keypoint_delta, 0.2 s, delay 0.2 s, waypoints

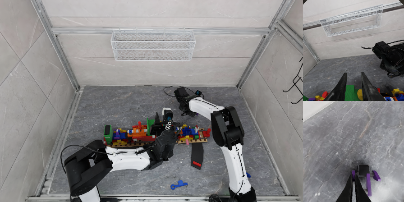R 252 851 638, 38 79 48, 77 2 -64, 6. L 45 641 449, -8 4 100, 98 18 7, 30. Camera 888, 1 77 64, 100 -1 0

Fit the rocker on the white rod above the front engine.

R500476498502494507493496514 L503497498494496500503497500
